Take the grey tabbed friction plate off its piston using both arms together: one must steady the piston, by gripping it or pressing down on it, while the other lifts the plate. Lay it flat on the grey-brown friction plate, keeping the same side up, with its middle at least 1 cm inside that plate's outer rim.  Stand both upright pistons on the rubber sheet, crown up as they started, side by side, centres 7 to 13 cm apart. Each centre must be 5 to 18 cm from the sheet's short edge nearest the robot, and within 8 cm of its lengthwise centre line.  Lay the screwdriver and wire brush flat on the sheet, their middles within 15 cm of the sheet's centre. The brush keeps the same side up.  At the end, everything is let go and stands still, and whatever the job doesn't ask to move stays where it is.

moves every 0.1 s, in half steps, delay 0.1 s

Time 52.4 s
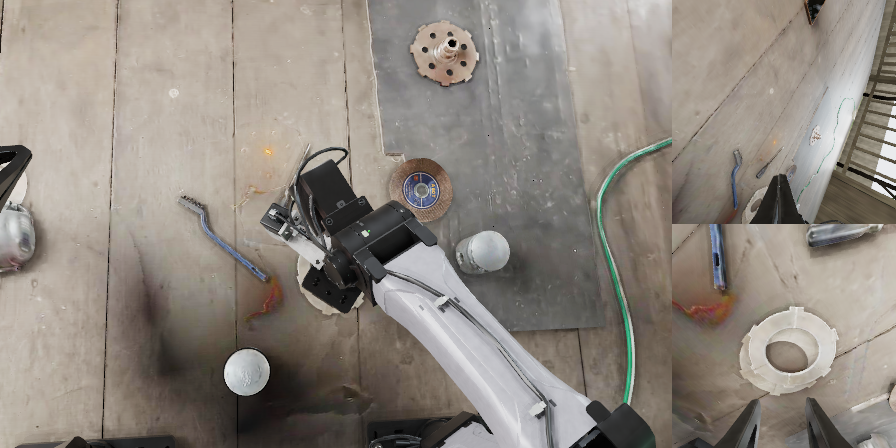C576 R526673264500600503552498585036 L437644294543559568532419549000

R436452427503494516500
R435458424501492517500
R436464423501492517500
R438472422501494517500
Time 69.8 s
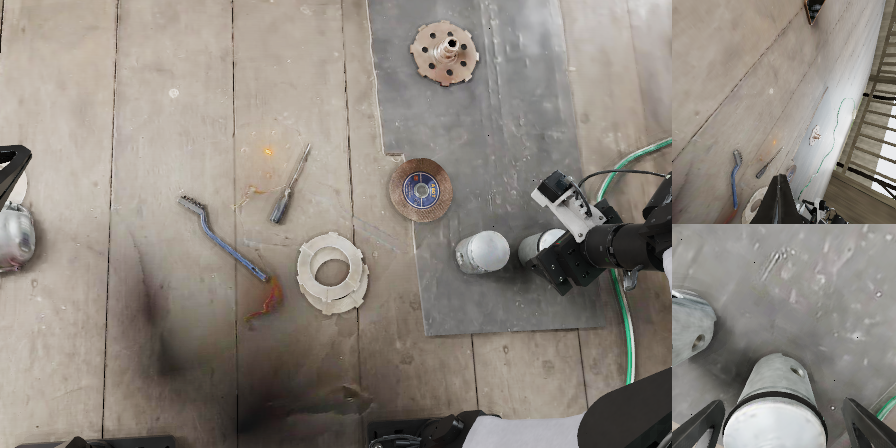C576 R610678277488598515579500561091 L437644294543559569532419549000

R430410489
R406424490497498503500
R409444487
R409466480495502504500
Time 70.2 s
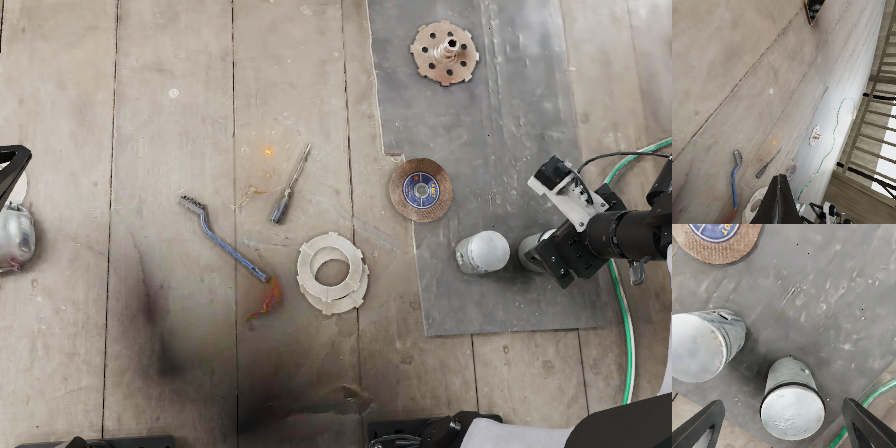C576 R602666280489598517576497565091 L437644294543559569532419549000

R407482477491504504500
R401488477493504503500
R425484482494506501500
R432484484497508497500
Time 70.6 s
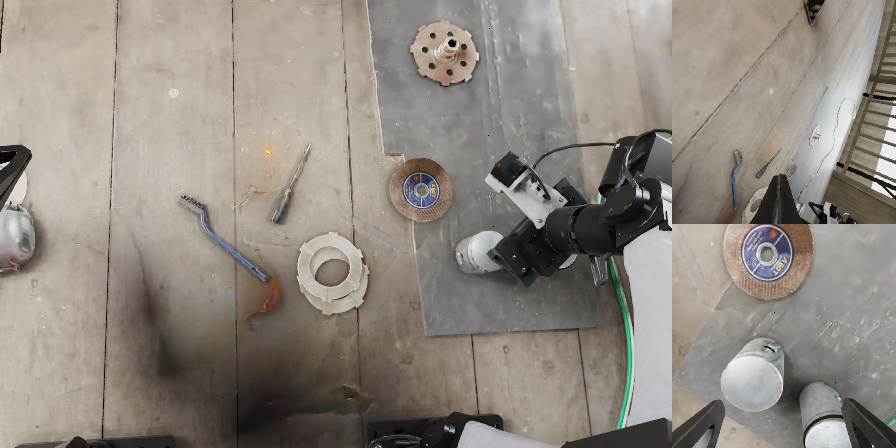C576 R588665279486598515574500568091 L437644294543559569532419549000

R432486488498508496500
R421490488498506494500
R440486493500506496500
R445486498501508493500
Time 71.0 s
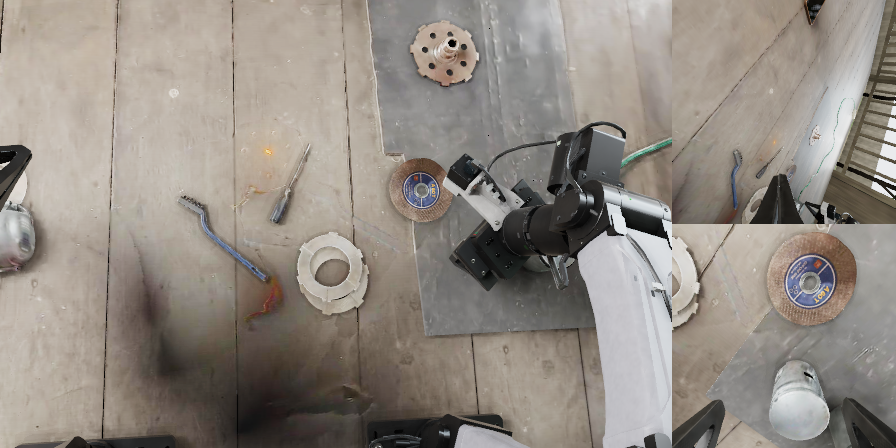C576 R573666278484598511571504570091 L437644294543559569532419549000

R441488499503508492500
R428492499503508492500
R443488499504508494500
R448488501506510493500
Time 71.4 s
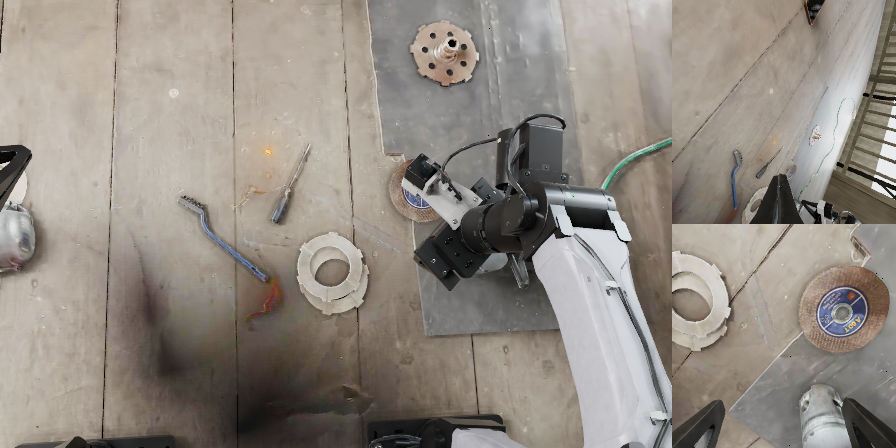C576 R562667277485598509569504572091 L437644294543559569532419549000

R442488503506510493500
R429492502506508493500
R442490503504508494500
R446494506504510494500
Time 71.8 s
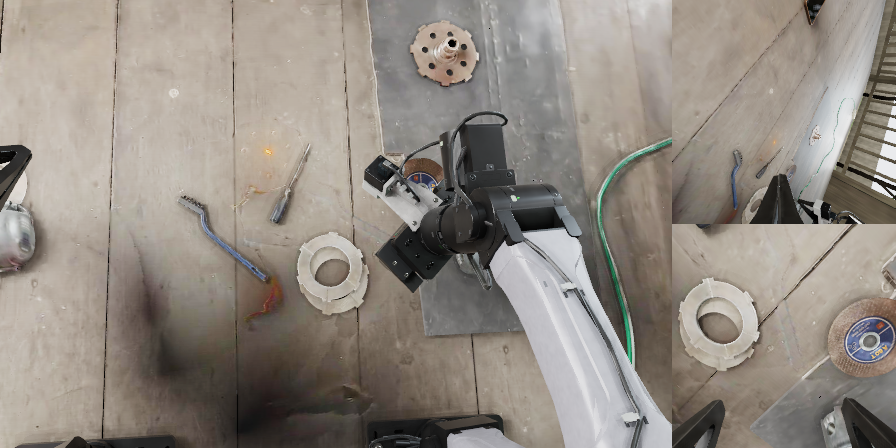C576 R550668276485599508568504573091 L437644294543559569532419549000

R442500507503510492500
R429502511503508492500
R442500512504506494500
R443494520507508495500
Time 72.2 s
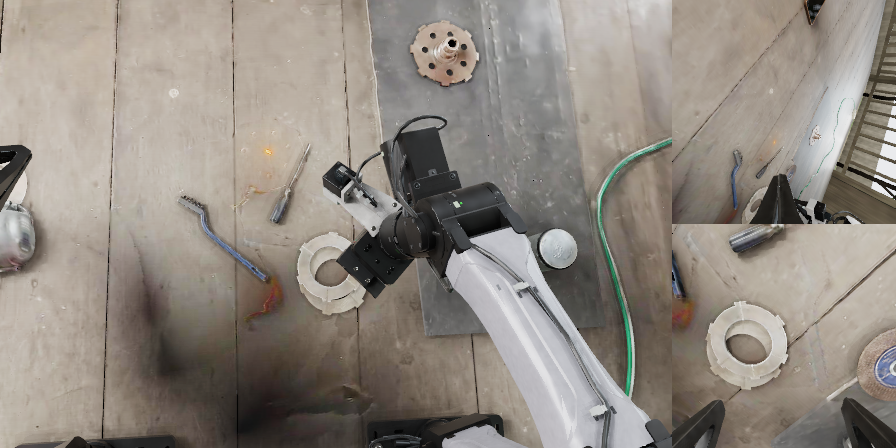C576 R539670275486599507567504575091 L437644294543559569532419549000

R438490527509508496500
R421490530508508494500
R435490526509506496500
R437492525509508496500
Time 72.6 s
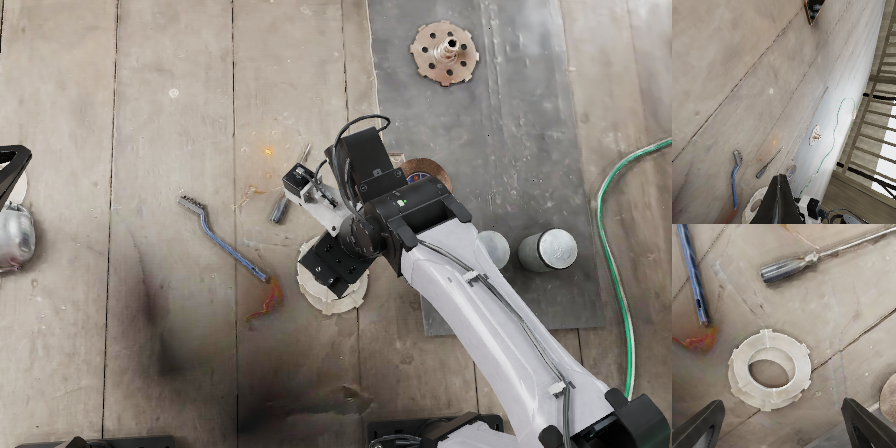C576 R528672274487599505565505576091 L437644294543559569532419549000

R434492524509508496500
R422494525508508494500
R433494522509506496500
R435496521507506497500
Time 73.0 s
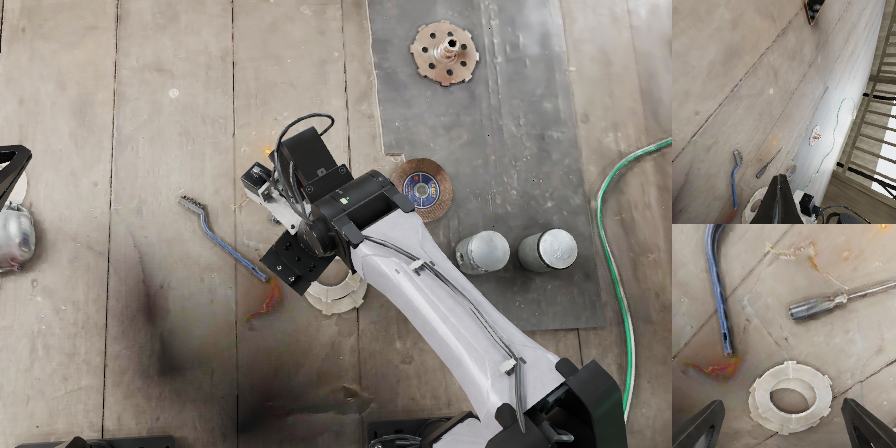C576 R514674275488599504563504577091 L437644294543559569532419549000

R431496523507508497500
R422498525509506496500
R434498518507504495500
R444496517507506495500
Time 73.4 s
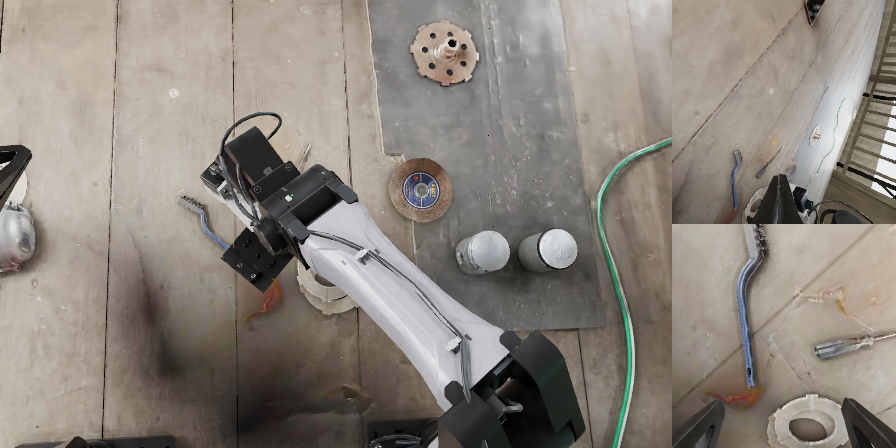C576 R503676276488599504562504578091 L437644294543559569532419549000

R454494520507508497500
R459494520509508496500
R462496514507506495500
R467494514507506495500
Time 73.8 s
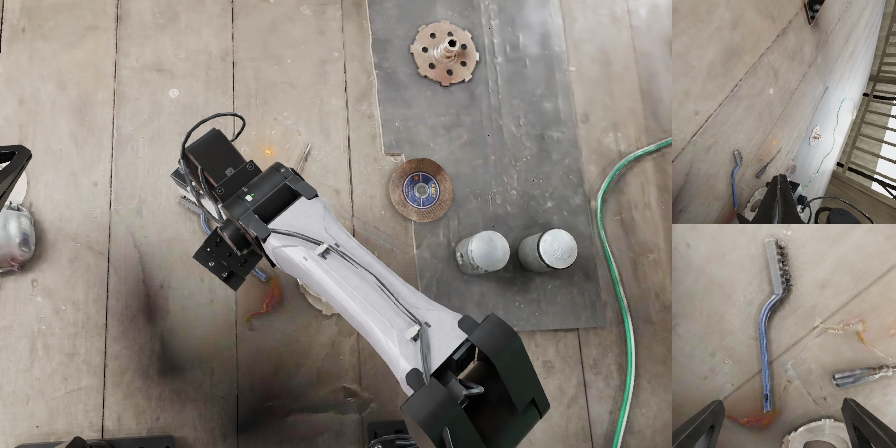C576 R495678276488599505562504579091 L437644294543559569532419549000

R475492517507506495500
R480492515507506495500
R484492513507504495500
R485494511507504495500
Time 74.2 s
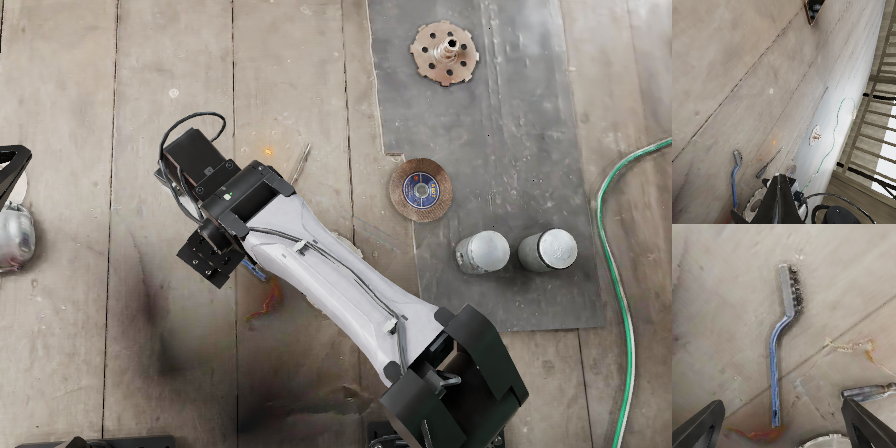C576 R491679277487599505562504579091 L437644294543559569532419549000

R482494510507504495500
R483494512507504495500
R488490514507506495500
R495490513507506495500
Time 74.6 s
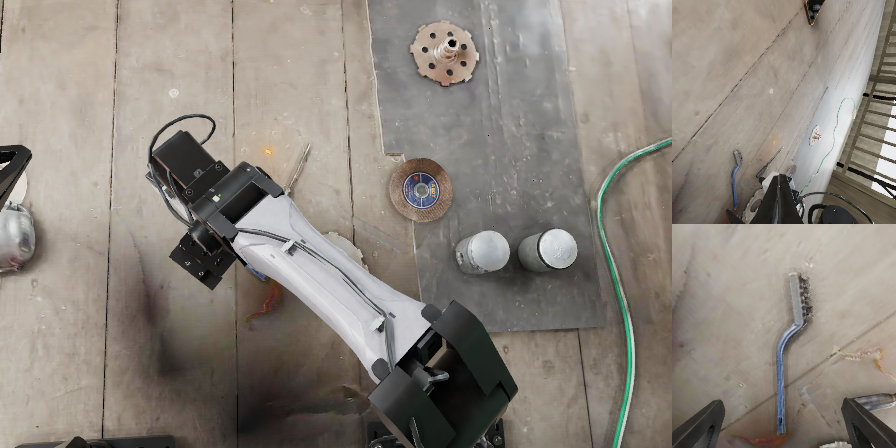C576 R488680277488599505561504579091 L437644294543559569532419549000

R497488514507506495500
R499488513507506495500
R499488513507506495500
R498488512507506495500
R498488512507504495500
R498488512507504495500
R499488513507504495500
R499488513507504495500
R498488512507504495500
R498488512507504495500
R498488512507504495500
R498488512507504495500
R499488513507504495500
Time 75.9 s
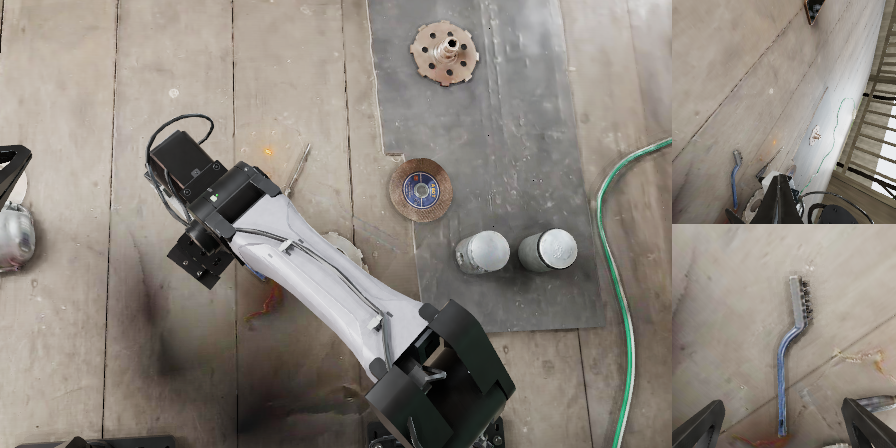C576 R488680277488599505561504579091 L437644294543559569532419549000

R501490508504504494500
R505496502502504495500
R508502499499504494500
R507502497499502494500
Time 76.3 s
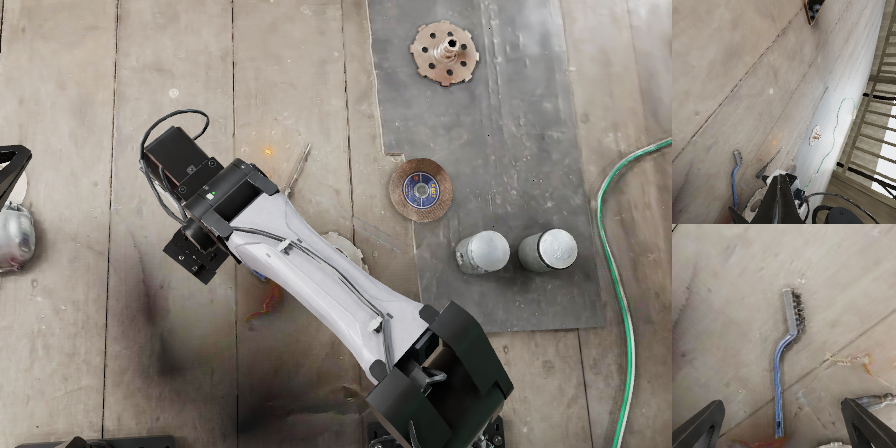C576 R487678279488599508562501578091 L437644294543559569532419549000

R507502497
R506502498
R506500498
R506500498
R506500498
R506498498
R505506496498502496460
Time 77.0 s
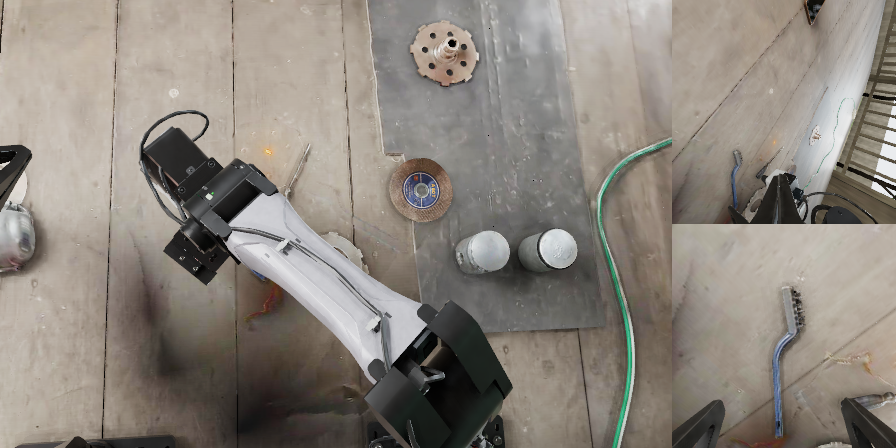C576 R487679279489599508562501578091 L437644294543559569532419549000

R504512494498502496460
R504530489498500496474
R503546488498500496494
R507546486
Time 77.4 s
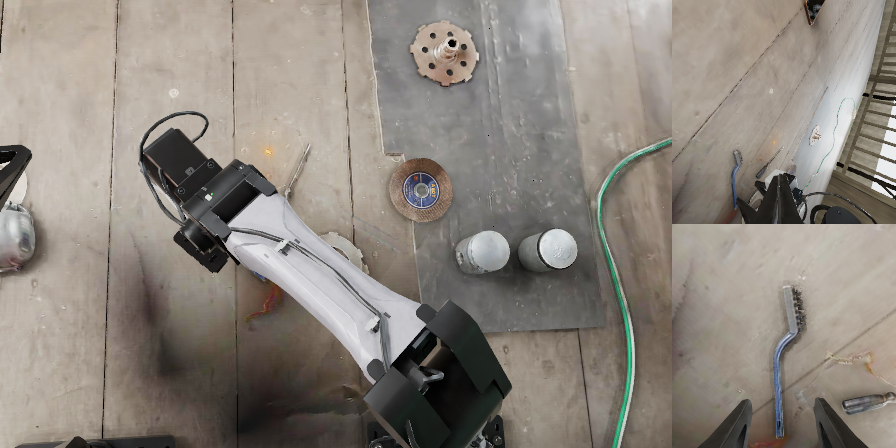C576 R487680278489599508562501578048 L437644294543559569532419549000

R504546489
R500540496
R500538496
R502538495
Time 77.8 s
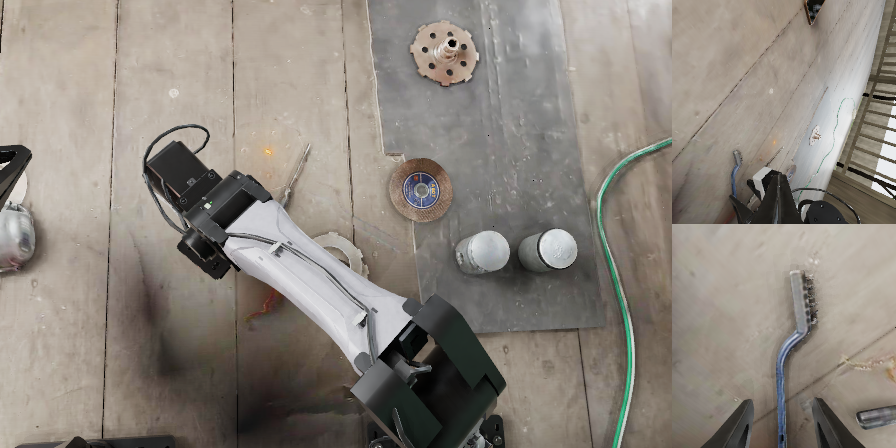C576 R488685277490599507562501579046 L437644294543559569532419549000

R502530495
R503526497
R503526497
R505530496
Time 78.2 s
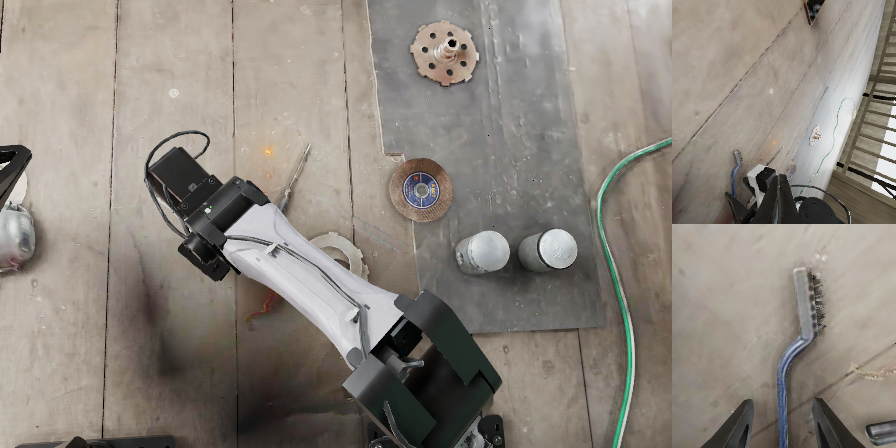C576 R487688276490599507562501579046 L437644294543559569532419549000

R504528494
R504526494
R505522496
R505520496
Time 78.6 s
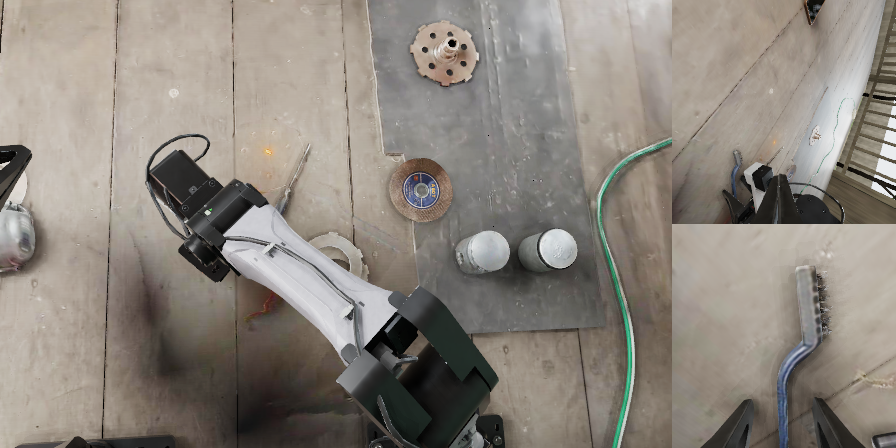C576 R487690276490599507562501579046 L437644294543559569532419549000

R507518495
R507518495
R507518495
R507518495
R507518495
R507518495
R507518495
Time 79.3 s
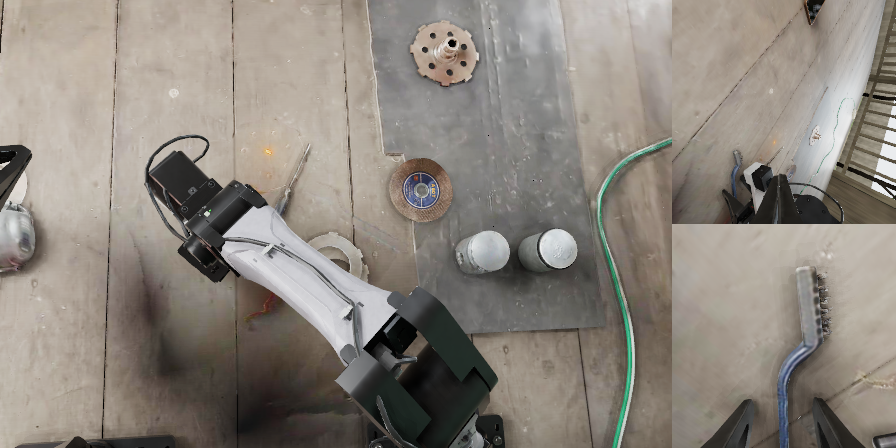C576 R487690276490599507562500578046 L437644294543559569532419549000

R507518495
R507518495499500498460
R507518495499500498460
R505518491497500499475
R505518487496500500492
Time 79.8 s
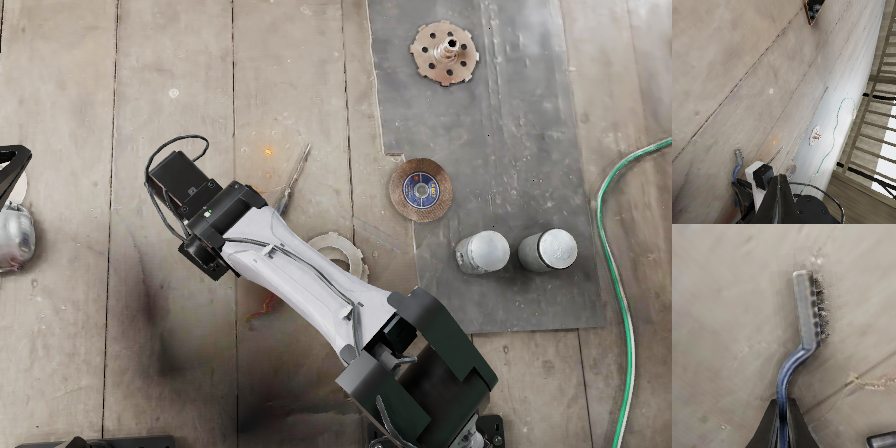C576 R487690277491599510562498578007 L437644294543559569532419549000

R505516487496500500493
R505518487496500500493
R505518487
R505518487
R505518487
R505512487
R505504487
R505488487
R505470487
R513448490
R520426496496502500493
R543416508496508502493
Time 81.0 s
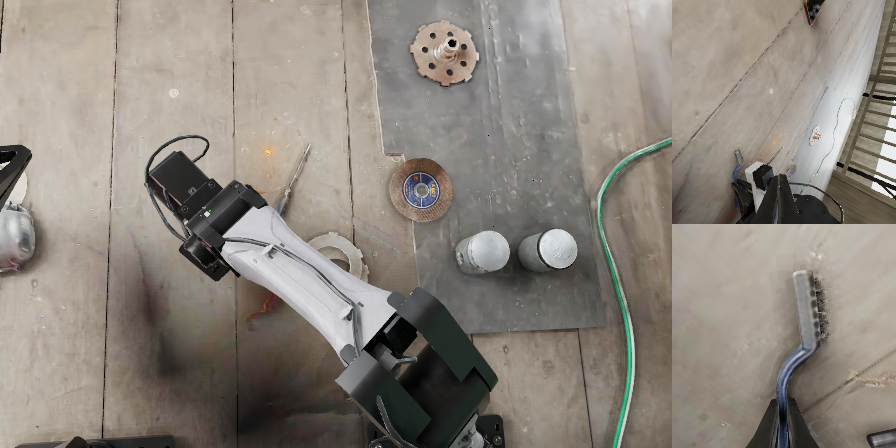C576 R488690277492599509562498578007 L437644294543559569532419549000

R559410520500512504493
R558418523502512506493
R567434524501514506493
R575452518500512504493
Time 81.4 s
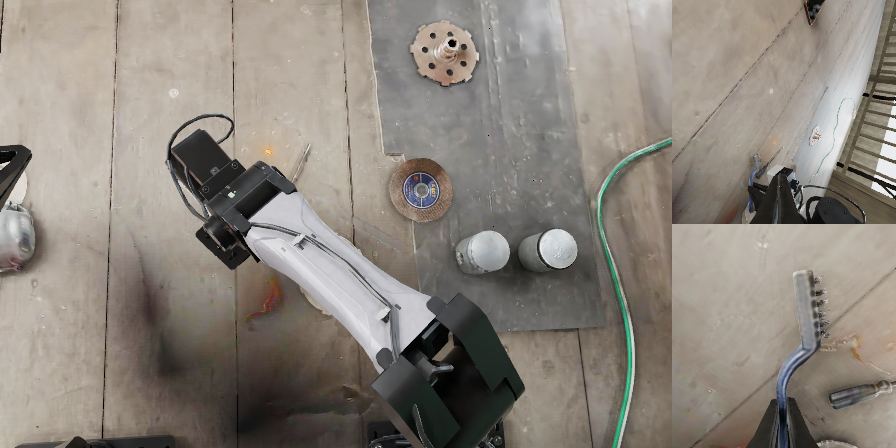C576 R495682281493599509568498574007 L437644294543559569532419549000

R588464517499512503493
R570468511497508503493
R566466513500508504493
R567466515500508504493
